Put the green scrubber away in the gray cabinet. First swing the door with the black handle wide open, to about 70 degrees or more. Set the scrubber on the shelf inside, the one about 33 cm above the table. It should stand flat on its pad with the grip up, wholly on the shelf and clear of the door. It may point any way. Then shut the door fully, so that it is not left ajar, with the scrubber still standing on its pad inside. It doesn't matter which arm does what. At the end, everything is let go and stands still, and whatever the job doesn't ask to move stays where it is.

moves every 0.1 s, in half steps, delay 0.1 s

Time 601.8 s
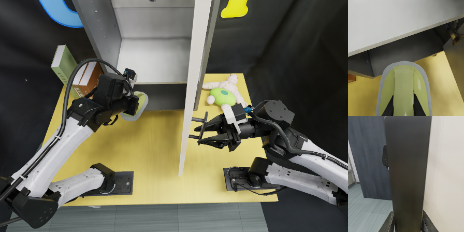C559 R515618306401493484484500599031 L462647360526568569594500465017

R503490502 L493428515514484495490
R503490502 L490452510510486497490
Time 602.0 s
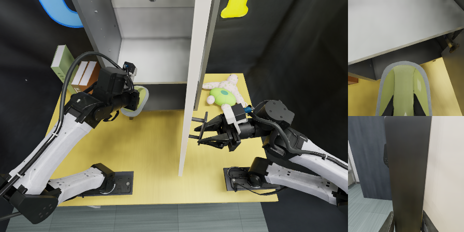C559 R515618306401493484484500599031 L463641361524566572595500468017

R503490502 L490464507508490499490
R503490502 L491470505508492499490
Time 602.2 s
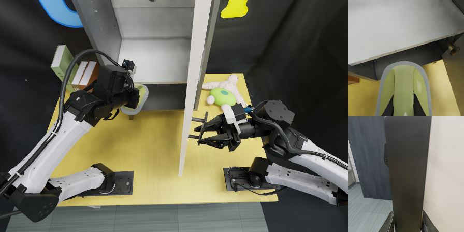C559 R515618306401493484484500599031 L463640361523565572595500470017

R503490502 L492470504508494499490
R503490502 L492470504508494499490
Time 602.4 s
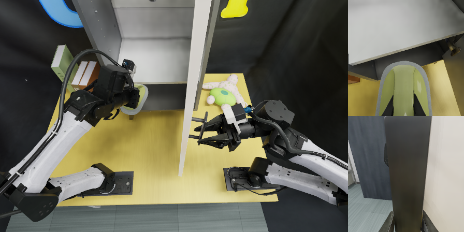C559 R515618306401493484484500599031 L463640361522565572595501470017

R503490502 L492470504507494498490
R503490502 L493476502507496498490
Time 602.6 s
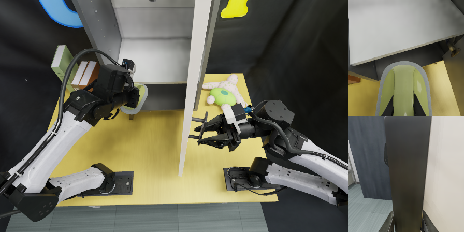C559 R515618306401493484484500599031 L462638362522564574596501471017

R503490502 L496486502
R503490502 L497494500
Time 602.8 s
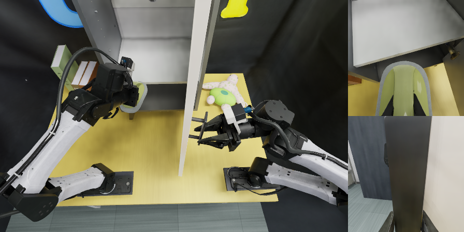C559 R515618306401493484484500599031 L462637362521563574596501472017

R503490502 L497494500
R503490502 L498494499
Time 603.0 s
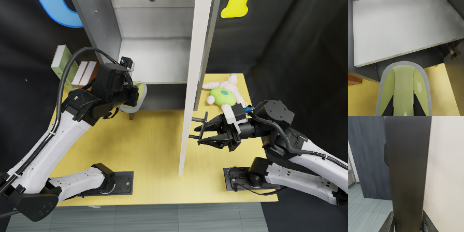C559 R515618306401493484484500599031 L462637362521563575596501472017

R503490502 L498494499
R503490502 L498494499
R503490502 L498494499
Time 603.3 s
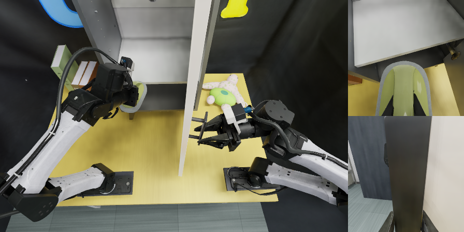C559 R515618306401493484484500599031 L462637362521563575596501472017

R503490502
R503490502
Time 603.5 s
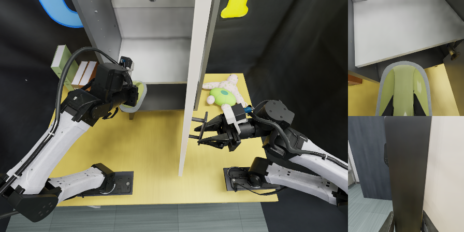C559 R515618306401493484484500599031 L462636362521563575596501472017

R503490502
R503490502
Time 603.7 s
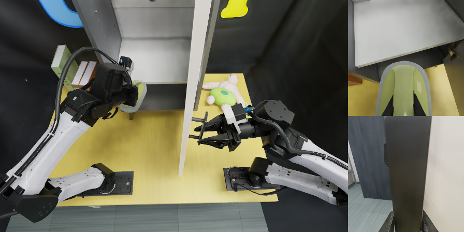C559 R515618306401493484484500599031 L462636362521562575596501472017

R503490502 L503502515
R503490502 L507504530
R503490502 L517506573
R503490502 L524514607496504502490
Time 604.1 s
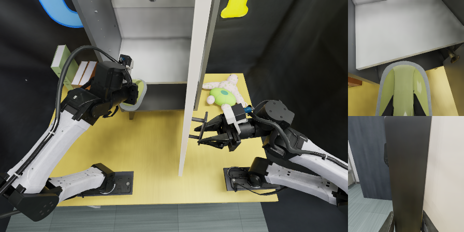C559 R515618306401493484484500599031 L462635365521561576596500474017

R503490502 L531522630495508504490
R503490502 L535526635495510504490
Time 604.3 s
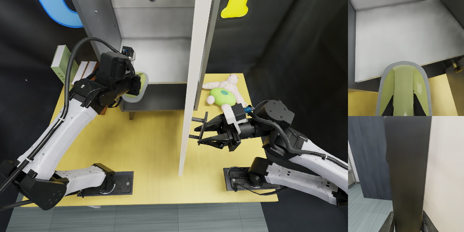C559 R515618306401493484484500599031 L463635375520561577597500475017

R503490502 L537522639496512502490
R503490502 L537520639498512503490
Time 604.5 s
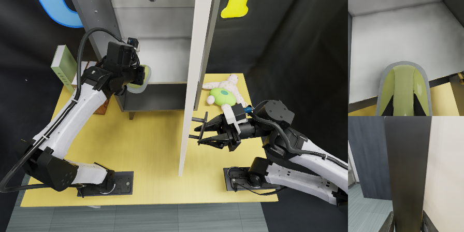C559 R515618306401493484484500599031 L466637390520562576597500475018

R503490502 L533520634499512502490
R503490502 L533524628499512502490
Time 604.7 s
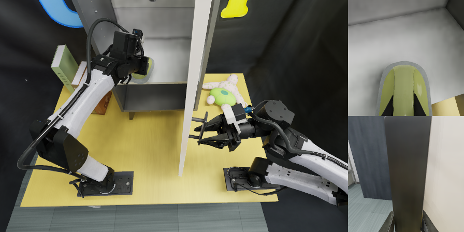C559 R515618306401493484484500599031 L469637402521562576596501473018

R503490502 L526526598497510500490
R503490502 L519530570497508500490
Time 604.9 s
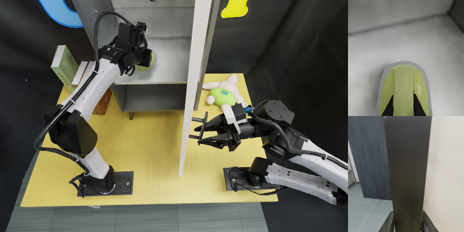C559 R515618306401493484484500599031 L470638409521562575596501473018

R503490502 L516538545497508500490
R503490502 L514544538499506502490
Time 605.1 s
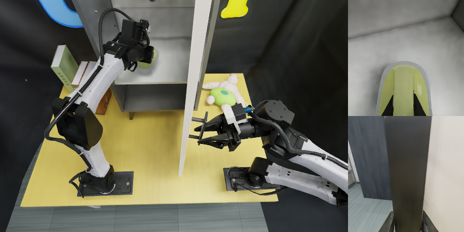C559 R515618306401493484484500599031 L472640414522562575596500472018

R503490502 L510554530496506502490
R503490502 L507562523496504502490
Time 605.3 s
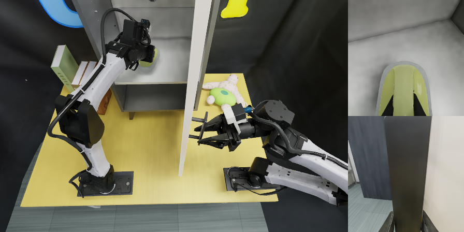C559 R515618306401493484484500599031 L473641417523561576596500471018

R503490502 L505560514493504502490
R503490502 L502566507489504504490
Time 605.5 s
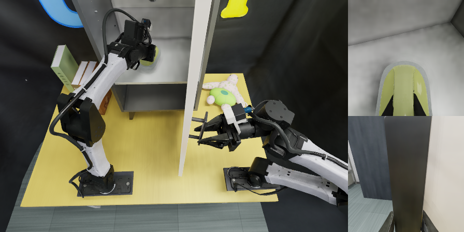C559 R515618306401493484484500599031 L473641419524559578596500471018

R503490502 L500564503489504504490
R503490502 L500562503489504504490
